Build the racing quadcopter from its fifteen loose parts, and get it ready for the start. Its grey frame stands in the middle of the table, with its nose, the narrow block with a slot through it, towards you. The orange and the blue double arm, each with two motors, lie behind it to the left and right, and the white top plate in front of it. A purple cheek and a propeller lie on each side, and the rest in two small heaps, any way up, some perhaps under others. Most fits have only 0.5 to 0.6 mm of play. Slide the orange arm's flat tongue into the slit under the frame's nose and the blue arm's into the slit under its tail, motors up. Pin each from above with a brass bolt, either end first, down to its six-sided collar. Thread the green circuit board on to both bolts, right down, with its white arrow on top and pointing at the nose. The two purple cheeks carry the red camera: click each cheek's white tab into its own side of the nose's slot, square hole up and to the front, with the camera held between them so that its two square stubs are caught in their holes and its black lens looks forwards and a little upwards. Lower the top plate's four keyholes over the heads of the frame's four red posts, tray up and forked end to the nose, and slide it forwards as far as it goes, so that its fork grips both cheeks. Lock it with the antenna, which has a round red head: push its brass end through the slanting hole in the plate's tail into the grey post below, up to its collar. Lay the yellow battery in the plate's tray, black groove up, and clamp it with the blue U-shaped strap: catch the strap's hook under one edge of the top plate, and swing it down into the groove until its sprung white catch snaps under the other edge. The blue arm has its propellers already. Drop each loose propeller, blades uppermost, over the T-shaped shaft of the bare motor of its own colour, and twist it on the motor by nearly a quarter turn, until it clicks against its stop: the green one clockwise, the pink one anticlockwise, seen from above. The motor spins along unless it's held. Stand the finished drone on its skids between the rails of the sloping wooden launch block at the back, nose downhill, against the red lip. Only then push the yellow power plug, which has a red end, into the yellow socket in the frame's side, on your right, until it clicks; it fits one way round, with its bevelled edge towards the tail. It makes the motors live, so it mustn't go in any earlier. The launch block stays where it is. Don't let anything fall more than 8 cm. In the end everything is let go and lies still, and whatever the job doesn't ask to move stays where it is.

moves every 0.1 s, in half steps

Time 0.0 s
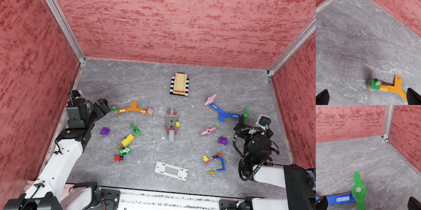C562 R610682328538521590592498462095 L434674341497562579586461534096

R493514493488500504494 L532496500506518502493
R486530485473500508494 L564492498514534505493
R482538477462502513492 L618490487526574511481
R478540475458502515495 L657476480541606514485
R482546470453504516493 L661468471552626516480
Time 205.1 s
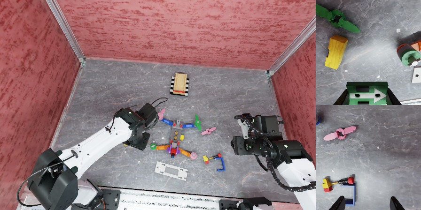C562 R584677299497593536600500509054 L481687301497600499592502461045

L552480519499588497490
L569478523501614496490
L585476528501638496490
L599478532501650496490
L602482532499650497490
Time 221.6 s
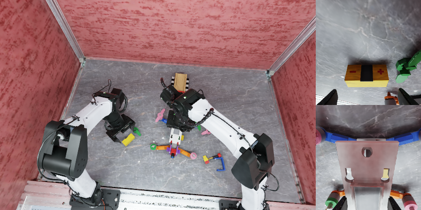C562 R523683319498600504598503479048 L466698312524594475570501572075

R505530496493500495490 L501494496
R505530496493500495490 L501498496
R505526496493500495490 L498500496
R505518496 L498500496
R503506499 L499500497
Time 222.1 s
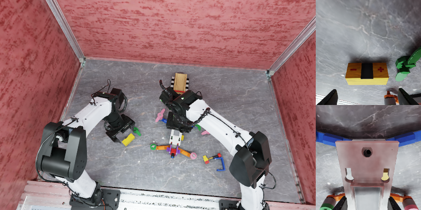C562 R524687318500600501598500479048 L466697312524594476569501572075

hold
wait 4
R497504501
R496510499501498498490
R495512497
R498518496498496496490
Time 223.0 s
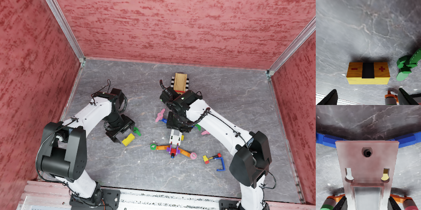C562 R524688319500600501598500479048 L466697311524594475569502572075

R499522494497496493490
R499520494497496493490
R499514494499496494490
R499506497
R499504497
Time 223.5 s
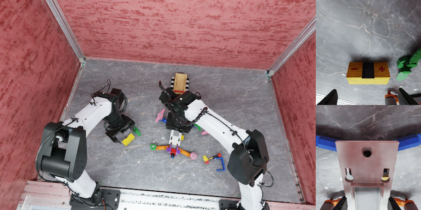C562 R524690319501600500598499479048 L466697311524594475569502572075

R501504496
R502504497
R501504496
R501502496
hold
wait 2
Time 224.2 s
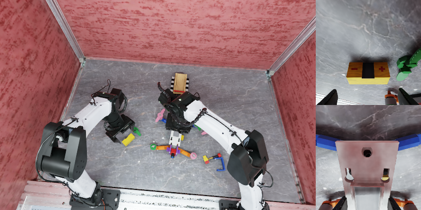C562 R524691318502600501598498480048 L466697311524594475569502572075

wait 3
R502504501
R502506504501502503490
R501512506
R499512509
R498512503
R497514501499500502490
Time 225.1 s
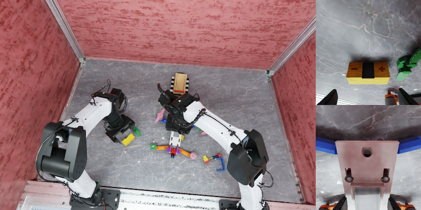C562 R524693319503600501598497481048 L466697311524594475569502572075

R497512501
R499506502
R499504502
R499504502
R499504502
R499504502
R497504501
R498504499
R498504499
R498504499
R498504499
R498504499
R501504498
R498502499
R497500498
R497500498500498500514
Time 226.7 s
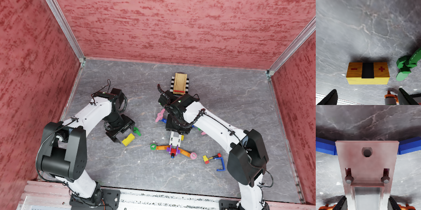C562 R524693318503600501598498481048 L466697312524594475569502572075

R497500498500498500506
hold
R499492502
R499488502
R499486502
R499486502
R501488503
R501488503
R501488503
R499488502
R499488502
R499488502
R501488503
R501488503
R501488503
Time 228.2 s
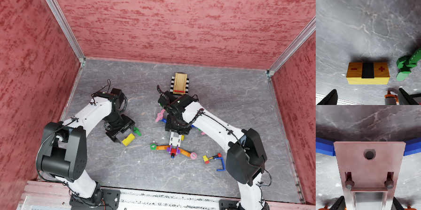C562 R523695318503600500598498481054 L466697312524594475569502572075

R499490502
R501492503
hold
hold
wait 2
R500502500501500498495
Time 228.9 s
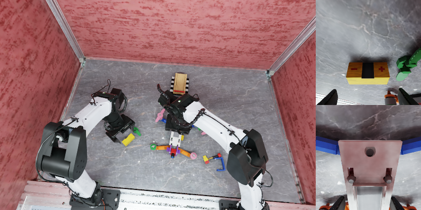C562 R523693319502600501598498481053 L466697312524594475569502572075

R500502500500500500495
R500502500500502500495
R500502500500502500495
R498502499500500500495
R500502500500502500495
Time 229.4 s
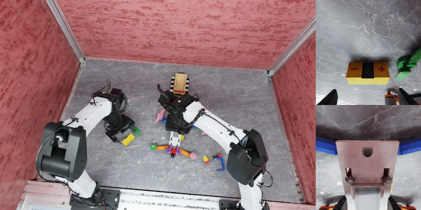C562 R524693319502600501598498481048 L466697312524594475569502572075

R500502500500502500509
R498502496
R497504491
R495504487
R495504482
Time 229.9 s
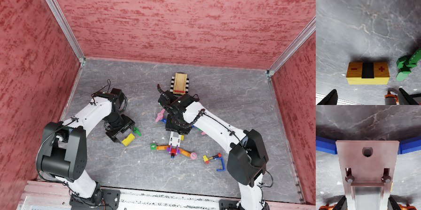C562 R524693318503600502598498481048 L466697312524594475569502572075

R493506478
R494506474
R493506475
R493506478
R495506487
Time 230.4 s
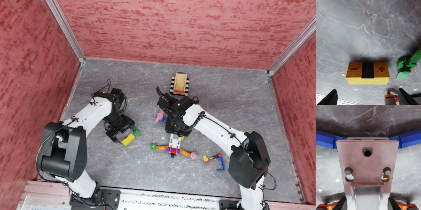C562 R523693316503600502598497481048 L466697312524594475569502572075

R495506489
R495506489
R495506489
R496506492
R496506492
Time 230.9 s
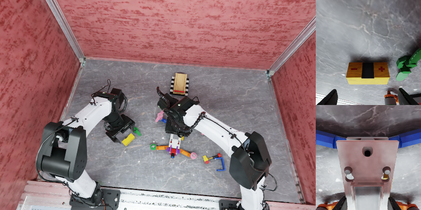C562 R523693316503600503598498481048 L466697312524594475569502572075

R496506492
R497506493
R497506493
R497506493
R497504493
R499504494
R499504494
R499504494
R499504494
R499504494
R499504494
R499504494
R501504496
R501504496
R501504496
R501504496
R499502497
R500500500500500500500
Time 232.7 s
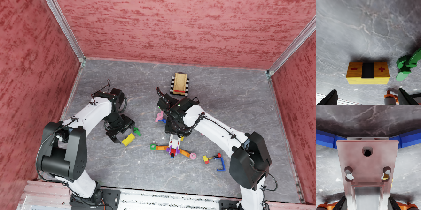C562 R523693316503600503598498480048 L466697312524594475569502572075

R500500500500500500517
R500500500500500500517
R503496507503500499511
R509490526508504498500
R512490528508504498500
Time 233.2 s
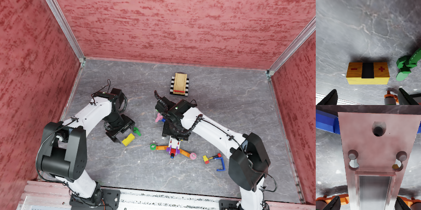C562 R521695312501600499598499483065 L466697312524594475569502572075

R511490527508504498500
R512472521507504497500
R512456511503502495500
R502442511507500497500
R496436512507498500500
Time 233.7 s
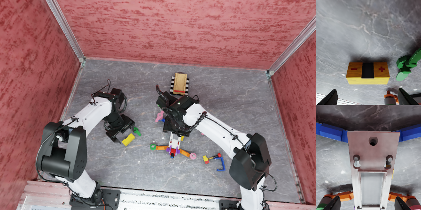C562 R522688315501600502598499481065 L466697312524594475569502572075

R513442502513496502500
R531450490517494504500
R572466453519492501496
R598472429522490500500
R618484407523486499495
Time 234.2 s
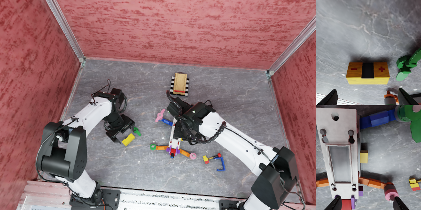C562 R534683305503600507599498483061 L466697312524594475569502572075

R622494402523484499500
R617506401520486499495
R612514405517488500500
R591520425516490501500
R574522442515492503500
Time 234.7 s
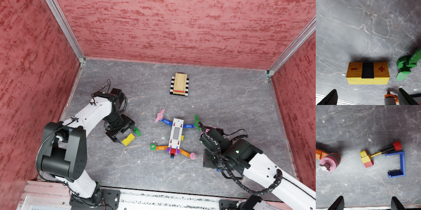C562 R559684282503599514599499488056 L466697312524594475569502572075

R550524467510496502500
R535526478507496500500
R516520494506496499500
R506514502506496499500
R499506509506496502500
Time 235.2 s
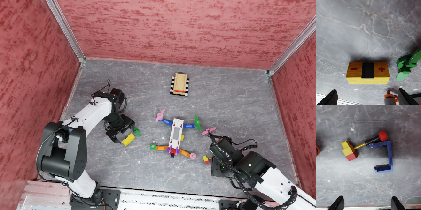C562 R565688276502599516599499489056 L466697312524594475569502572075

R499504509506498502500
R500506507
R501506506
R501504506
R499500504
